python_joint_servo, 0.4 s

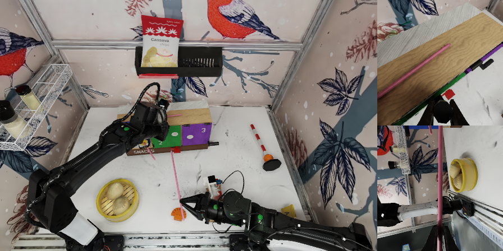R joints 70 35 19 3 -2 93, 98 -28 211, 30 92 -24, -14 -20 -97, 5. L joints -34 92 81 -29 -2 -2, 396 49 250, 66 -38 -65, -50 -87 0, 17. Camera -116 -31 883, 63 -2 -77, -1 -100 2
right.servo_j([1.225, 0.614, 0.324, 0.059, -0.031, 1.619])
right.gripper.move(0.005)
left.servo_j([-0.585, 1.603, 1.422, -0.503, -0.029, -0.039])
left.gripper.move(0.017)

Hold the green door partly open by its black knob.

right.servo_j([1.223, 0.613, 0.332, 0.063, -0.033, 1.619])
right.gripper.move(0.000)
left.servo_j([-0.586, 1.607, 1.420, -0.494, -0.044, -0.036])
left.gripper.move(0.000)
